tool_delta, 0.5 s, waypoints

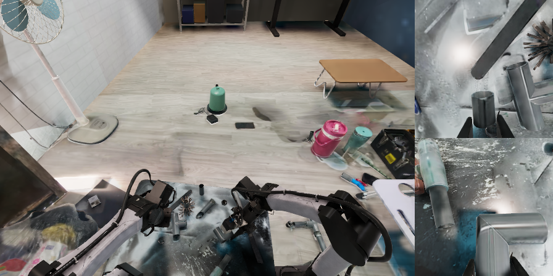R 85 796 242, -60 71 -37, -53 0 85, 29. L -184 770 289, -3 96 28, 99 6 -9, 19. Camera 848, 0 73 68, 100 0 0

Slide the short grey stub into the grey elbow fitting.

R500500500500500500471 L488525489482502552488
